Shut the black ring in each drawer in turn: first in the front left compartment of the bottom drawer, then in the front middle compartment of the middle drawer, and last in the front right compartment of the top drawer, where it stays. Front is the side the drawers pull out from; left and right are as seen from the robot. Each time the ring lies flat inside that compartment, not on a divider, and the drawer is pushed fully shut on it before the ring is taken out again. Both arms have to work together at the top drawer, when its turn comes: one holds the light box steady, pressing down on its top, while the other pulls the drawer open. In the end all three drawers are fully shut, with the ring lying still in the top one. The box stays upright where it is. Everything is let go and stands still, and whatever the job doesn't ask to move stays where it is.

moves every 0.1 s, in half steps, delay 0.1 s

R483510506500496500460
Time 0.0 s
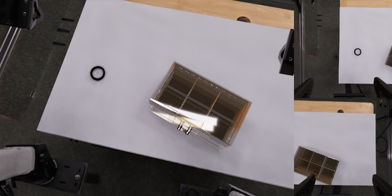C570 R574600306511587549598499480094 L439604331509590544598499482094

R466520511500494500460
R437538519500488500460
R417542528506484498467
R399546534510482499477
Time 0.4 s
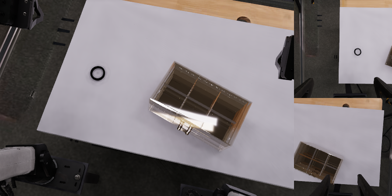C570 R565609308505590544599500489029 L439604331509590544598499482094

R392548542513484500493
R390550549515486499500
R388552556515486501500
R389552558515486501500
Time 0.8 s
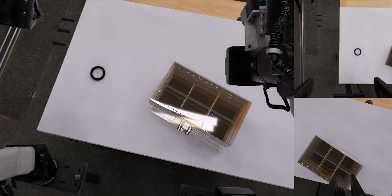C570 R544621311498590543600499506023 L439604331509590544598499482094

R386556563513486502500
R384564564511486503500
R380566563509486503500
R380564563512486504500
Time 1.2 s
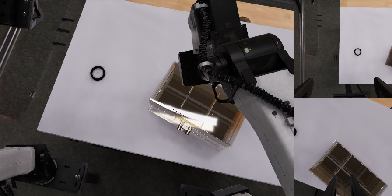C570 R525633317492590543598499520023 L439604331509590544598499482094

R376564565512484504500
R374566563510482505500
R371566562510480505500
R368564561511480507500
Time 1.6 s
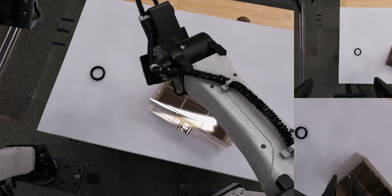C570 R505648324487591540594499533023 L439604331509590544598499482094

R363554565513480508500
R357542571514480510500
R354540574515480512500
R370534565515486512500
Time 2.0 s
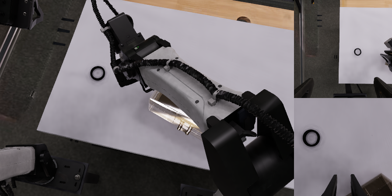C570 R486661330483591538590499544023 L439604331509590544598499482094

R389530552512492511500
R415516541509498509500
R430506538509502508500
R453496530509504508500
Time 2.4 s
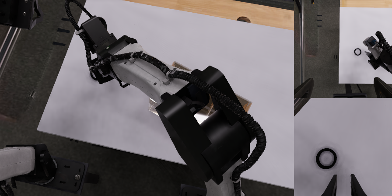C570 R473668335479590538587500548023 L439604331509590544598499482094

R470492525508504506500
R481490519506504504500
R483490518506504504500
R485490518506502504500
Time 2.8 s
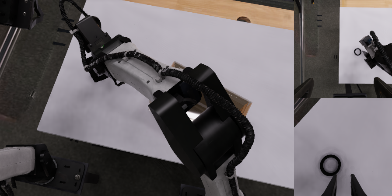C570 R471668336478589539588500548023 L439604331509590544598499482094

R484492516505502503500
R485492513
R491494509
R497498503
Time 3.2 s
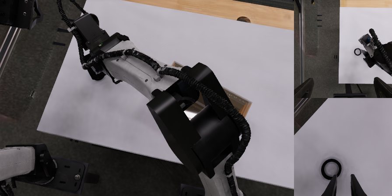C570 R469667338478588541588500547023 L439604331509590544598499482094

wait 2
R499508496
R496516493
R494522489
R497530484
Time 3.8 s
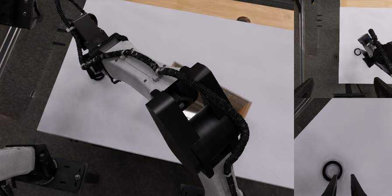C570 R468667338477588543588500547023 L439604331509590544598499482094

R503538484
R510548486
R513556487494500496500
R513558487494500496500
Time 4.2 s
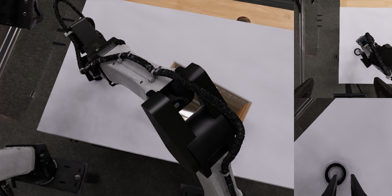C570 R466670338476587543588501547023 L439604331509590544598499482094

R513552487
R513548487
R513540487
R513536487
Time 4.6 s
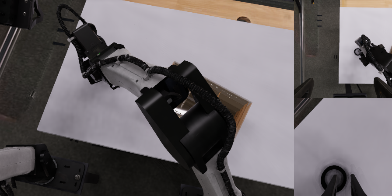C570 R466675338477587543588500547023 L439604331509590544598499482094

R515530487
R515526487
R514524485
R516524484494500496500
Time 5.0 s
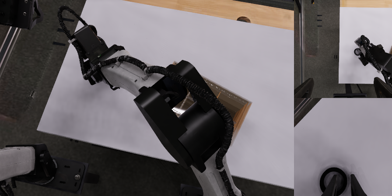C570 R466676338476587543588501547023 L439604331509590544598499482094

R516526484494500496500
R514522485
R508512491
R509512491
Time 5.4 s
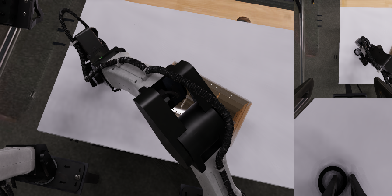C570 R467678337476587543588501547023 L439604331509590544598499482094

R509512491
R509512491
R509512491497500497477
R509512491497500497477
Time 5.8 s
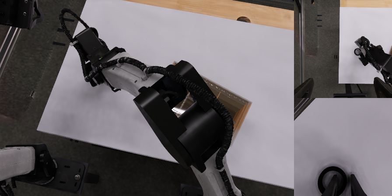C570 R466678337476587543588501547007 L439604331509590544598499482094

R513512489496500495493
R513512489494500496494
R513512489494500496494
R513512489494500496494
R513512489494500496494
R513512489494500496494
R513504489494500496494
R513498489494500496494
R513486489494500496494
R513472489494500496494
R509424491497500499494
R508376493503500501494
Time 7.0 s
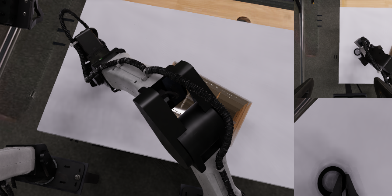C570 R467678337476587543588501547007 L439604331509590544598499482094

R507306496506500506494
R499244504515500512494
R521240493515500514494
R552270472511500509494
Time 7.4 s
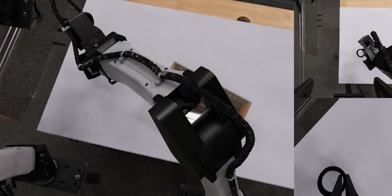C570 R466658337475586544588501547003 L439604331509590544598499482094

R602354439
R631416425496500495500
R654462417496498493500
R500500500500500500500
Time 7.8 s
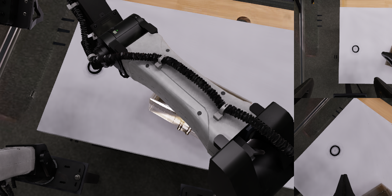C570 R483637329475584548590501544000 L439604331509590544598499482094

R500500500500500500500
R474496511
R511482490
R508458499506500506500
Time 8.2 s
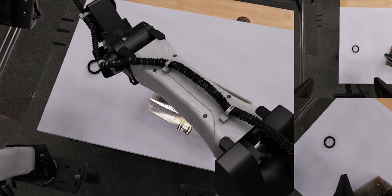C570 R482642328478587544589500545000 L439604331509590544598499482094

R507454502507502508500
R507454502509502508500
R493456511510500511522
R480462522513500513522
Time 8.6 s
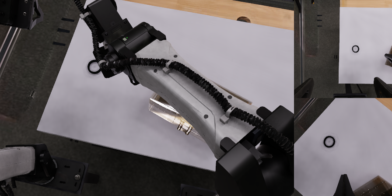C570 R482641328477586545589500545003 L439604331509590544598499482094

R451504542510498511515
R424538563508496510500
R409578575502494506500
R408606573499494503500
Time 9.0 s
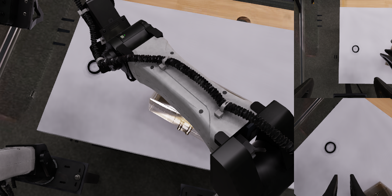C570 R477646335476585547589501545021 L439604331509590544598499482094

R422598556498496501500
R432580542499496503500
R445536531504496505500
R460508524505496509500
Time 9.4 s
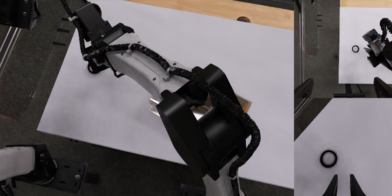C570 R471663340479588542589499546021 L439604331509590544598499482094

R468492517507498508500
R469492515507498508500
R471494514504498507500
R472494511504496507500
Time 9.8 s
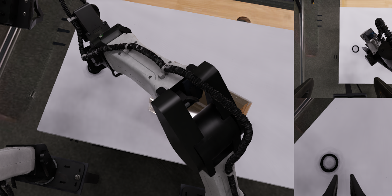C570 R470662341478587544589500546021 L439604331509590544598499482094

R475498508504496505500
R486506503
R494510500
R498506501
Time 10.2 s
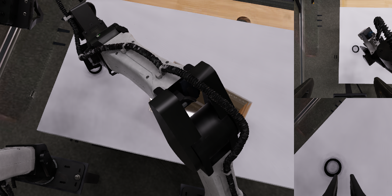C570 R467662343476586545589501546021 L439604331509590544598499482094

hold
R500496500
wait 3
R497510499
R495522497
R494536494
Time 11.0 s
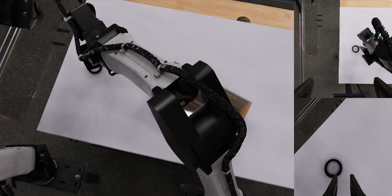C570 R466662343475586545588501547021 L439604331509590544598499482094

R494550489
R499560485494500496500
R505566484494502494500
R510568486494502496500
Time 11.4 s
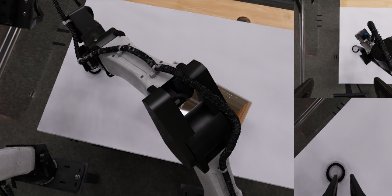C570 R464666344473585546588502548021 L439604331509590544598499482094

R512566485494502496500
R512562485494502496500
R511558488496502495500
R511552488497502497500
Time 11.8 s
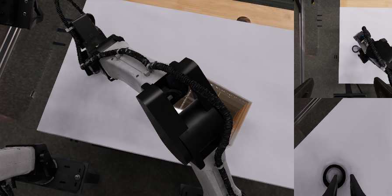C570 R464672343474585546588502548021 L439604331509590544598499482094

R512548485496502495500
R512540485494502496500
R512532485494502496500
R514530485494502496500
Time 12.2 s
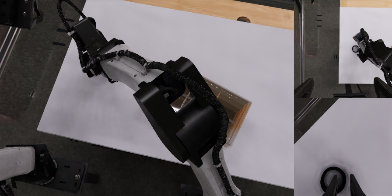C570 R464674344473585546588502548021 L439604331509590544598499482094

R514530485494502496500
R513530483494502496500
R513530483494502494500
R514526485494502496500
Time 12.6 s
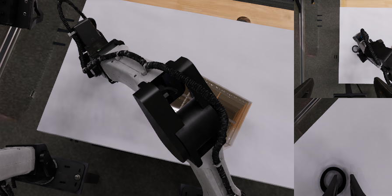C570 R464676343474585546588502547021 L439604331509590544598499482094

R508516491
R504508494
hold
hold
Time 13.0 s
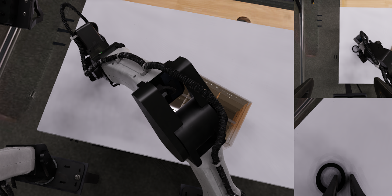C570 R465678342475586544588502547021 L439604331509590544598499482094

hold
R500506500
R500510500
R502510499
R502510499
R503510497
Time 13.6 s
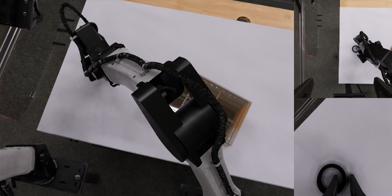C570 R465677342474586545588502547021 L439604331509590544598499482094

R503510497
R503510497
R503510497
R503510497
R503510497
R505510496
R505508496
R505508496497500497479
R505508496497500497479
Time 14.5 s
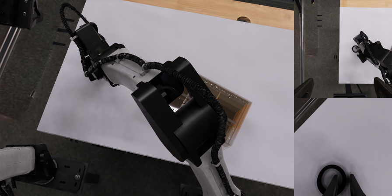C570 R465677342474585546588502547008 L439604331509590544598499482094

R504508494497500497493
R505508496497500497493
R507508496497500497493
R505508496
R504508494
R505508496
R505508496
R504502494
R506494494
R507482496
R505468496
R513426489500500500493
R521380487505500503493
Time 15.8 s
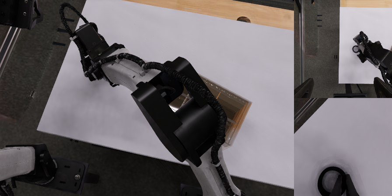C570 R465677342474585545588502547008 L439604331509590544598499482094

R555338463508500506493
R580302448517500513493
R599310435517500513493
R607338437516500511493
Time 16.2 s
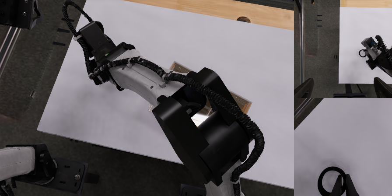C570 R475661332474585545589502546008 L439604331509590544598499482094

R613378433511498507493
R617406421507496502493
R616408417507494502493
R613400416508494504493
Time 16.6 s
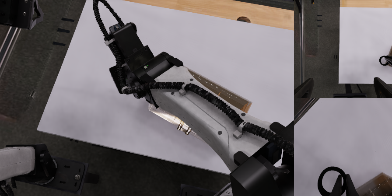C570 R494650320475585547590502544008 L439604331509590544598499482094

R613398416509494503493
R614404411507494502493
R614414405504492501493
R614422401504490499493
